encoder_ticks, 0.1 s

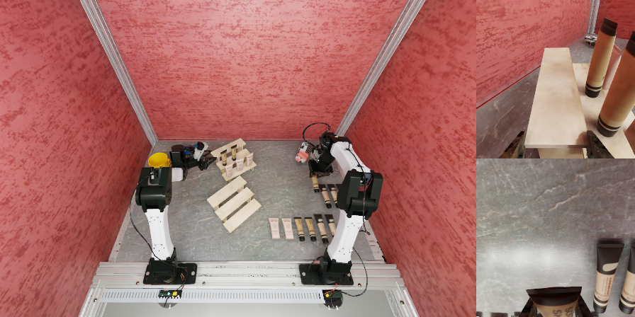R joints -6 120 104 -73 -4 -6, 411 -334 106, 4 7 -100, 0 -100 -7, 32. L joints 2 124 70 33 56 19, 525 179 118, 54 -81 -20, -83 -55 -1, 51. Camera -120 50 894, 63 -1 -78, 0 -100 1
1979,3414,3235,1223,2007,1977,32,2068,3460,2849,2426,2688,2269,51

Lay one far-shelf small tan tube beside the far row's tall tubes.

1961,3506,3268,1138,2050,1980,22,2068,3460,2849,2426,2688,2269,43
